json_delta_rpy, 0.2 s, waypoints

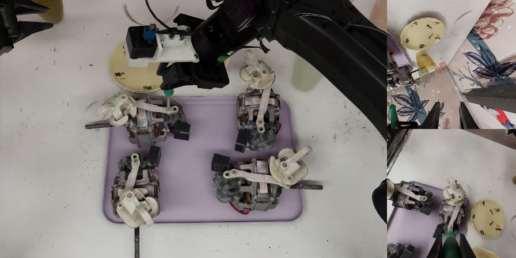R 329 38 231, -3 64 -77, 96 25 16, 19. L 456 250 223, 50 -68 -54, 85 25 47, 22. Camera -2 1 728, 44 -1 -90, -1 -100 0

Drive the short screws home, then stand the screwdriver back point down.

{"right": {"position": {"x": 5.0, "y": -10.2, "z": -12.4}, "rotation": {"roll": -3.2, "pitch": 0.7, "yaw": -1.5}, "grip": 0.00}, "left": {"position": {"x": -0.1, "y": 0.2, "z": 0.1}, "rotation": {"roll": 0.0, "pitch": -0.1, "yaw": 0.0}}}
